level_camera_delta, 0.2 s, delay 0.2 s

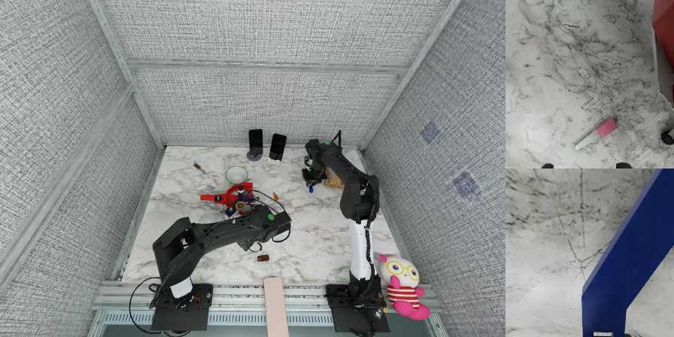R 293 828 554, 0 100 0, 99 0 10, 18. L -23 771 288, -35 88 30, 66 0 75, 37. Camera 882, 2 79 62, 100 -2 0

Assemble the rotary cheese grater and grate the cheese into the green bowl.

R500500500500500500482 L546511516520517518501
